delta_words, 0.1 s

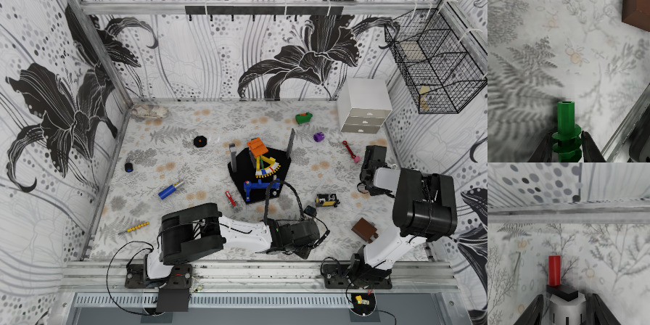R 503 877 439, 62 74 26, 10 25 -96, 47. L 199 882 223, 57 81 15, 70 -38 -60, 26. Camera 903, -1 86 52, 100 1 0

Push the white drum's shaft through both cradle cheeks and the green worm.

R left 1 down 2 ccw 1 close 3 L close 26
